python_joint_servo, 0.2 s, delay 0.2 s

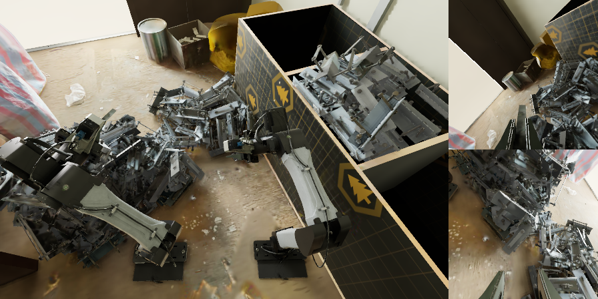R joints 14 77 86 -64 -51 -79, 255 -32 326, 16 84 -51, 89 10 44, 33. L joints 64 65 102 -59 82 59, 219 302 516, 95 -31 -5, -28 -76 -59, 12. Camera -166 0 964, 56 -2 -83, -2 -100 1
right.servo_j([0.244, 1.340, 1.499, -1.117, -0.893, -1.382])
right.gripper.move(0.033)
left.servo_j([1.124, 1.137, 1.785, -1.038, 1.433, 1.023])
left.gripper.move(0.012)

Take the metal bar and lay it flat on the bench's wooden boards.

right.gripper.move(0.034)
left.servo_j([1.374, 1.088, 1.640, -0.702, 1.428, 0.699])
left.gripper.move(0.007)
